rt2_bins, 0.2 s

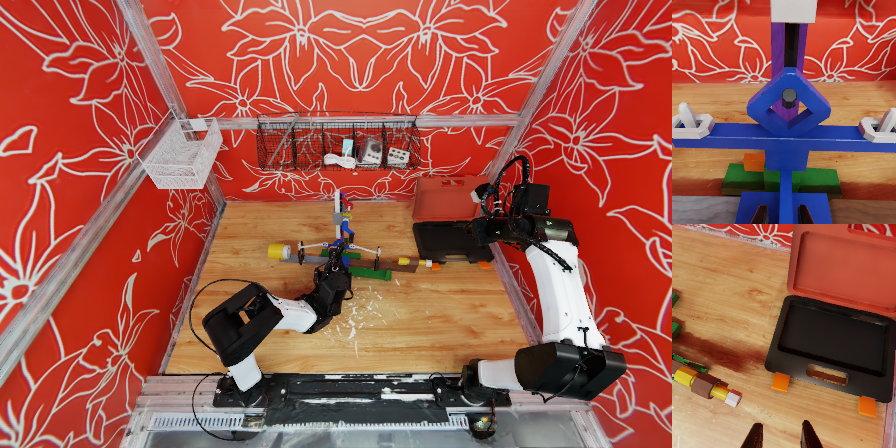R 352 -315 291, 66 19 -73, 28 -96 0, 20. L 351 63 126, 97 -10 -23, -10 -99 2, 18. Camera -138 59 881, 65 1 -76, 0 -100 -1

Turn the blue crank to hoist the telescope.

0 128 128 128 128 128 128 201 113 128 139 125 124 128 207
